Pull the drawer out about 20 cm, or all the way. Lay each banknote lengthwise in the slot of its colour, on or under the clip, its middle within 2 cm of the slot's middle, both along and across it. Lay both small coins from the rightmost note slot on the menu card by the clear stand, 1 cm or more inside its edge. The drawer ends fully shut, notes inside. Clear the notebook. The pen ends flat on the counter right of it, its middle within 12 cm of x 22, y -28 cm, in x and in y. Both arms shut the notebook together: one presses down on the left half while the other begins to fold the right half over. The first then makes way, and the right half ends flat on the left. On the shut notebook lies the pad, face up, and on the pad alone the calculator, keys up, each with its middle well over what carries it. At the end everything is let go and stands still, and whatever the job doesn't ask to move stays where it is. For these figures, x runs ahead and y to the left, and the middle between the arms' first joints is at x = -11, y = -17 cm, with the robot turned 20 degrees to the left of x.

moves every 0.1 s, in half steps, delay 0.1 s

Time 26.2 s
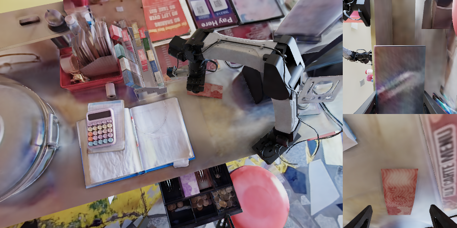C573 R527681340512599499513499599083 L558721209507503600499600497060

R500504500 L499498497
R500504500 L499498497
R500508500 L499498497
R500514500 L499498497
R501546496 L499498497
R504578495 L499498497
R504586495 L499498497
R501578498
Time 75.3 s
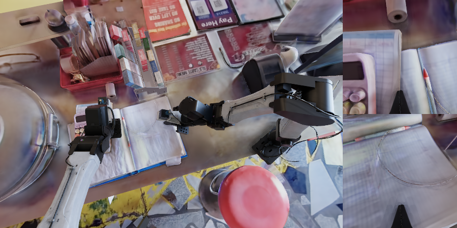C573 R493689298424565503504500600000 L440682298486586548599511509000

L503518497
L504516495
L503516493
L501516492
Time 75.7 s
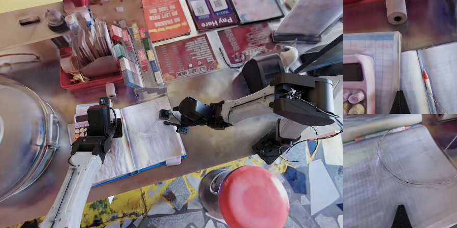C573 R494689298424565503504500600000 L440683298484586549599513509000

L498508493
L498494499
L498494499
L498494499
L498494499
L498494499
L498494499
L500494500
L500494500
L500494500
L500494500
L500494500
R502502501 L502494501
R502510501 L500494500
R502516501 L500494500
R504518500 L500494500
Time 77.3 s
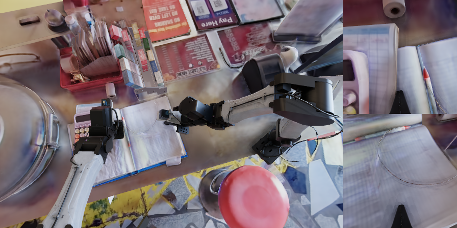C573 R493689299424565503504500600000 L441685297484587547599513508000

R511518498 L500494500
R527518497 L497496501
R537518497500500494500 L496496500
R547518495499500491500 L496498500
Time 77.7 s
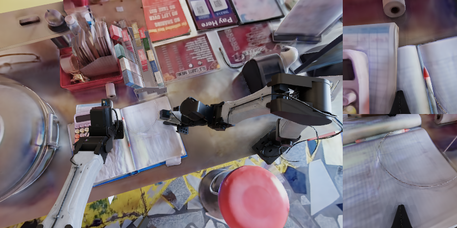C573 R493689299422562503504500600000 L441685297484587547599514508000

R556518494500500489500 L494498500
R558520495498500489500 L491498501
R556520494498500489500 L489498500
R545520496498500489500 L489498500
